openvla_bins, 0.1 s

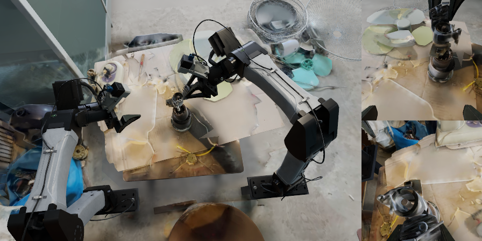R 27 -97 763, -74 39 55, 0 -82 57, 38. L -159 -49 738, 76 -21 61, 48 83 -30, 91. Camera 894, -2 -32 -95

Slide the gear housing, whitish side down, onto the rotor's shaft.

128 129 130 128 128 128 0 128 128 128 128 128 128 254
